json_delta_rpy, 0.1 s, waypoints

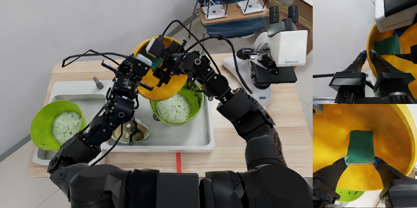R 429 64 291, 56 53 -64, 81 -52 28, 55. L 401 137 361, 98 -9 -17, -18 -75 -63, 6. Camera -4 10 864, 43 9 -90, 2 -100 -9

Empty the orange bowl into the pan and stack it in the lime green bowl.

{"right": {"position": {"x": -16.1, "y": -26.2, "z": 41.8}, "rotation": {"roll": 0.7, "pitch": -1.0, "yaw": -0.7}, "grip": 0.13}, "left": {"position": {"x": 0.8, "y": 3.5, "z": -3.4}, "rotation": {"roll": 0.7, "pitch": 1.3, "yaw": 0.4}, "grip": 0.00}}
